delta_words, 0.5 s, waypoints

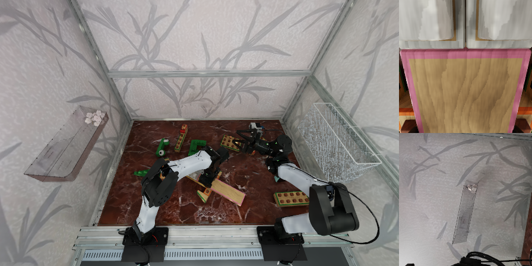R 167 582 460, -92 -11 37, -6 99 13, 80. L 47 825 359, 3 100 -1, 52 -1 86, 63. Camera 886, -1 77 64, 100 1 0

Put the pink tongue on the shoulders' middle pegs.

R right 0 close 1 L left 2 away 2 tipaway 0 close 41
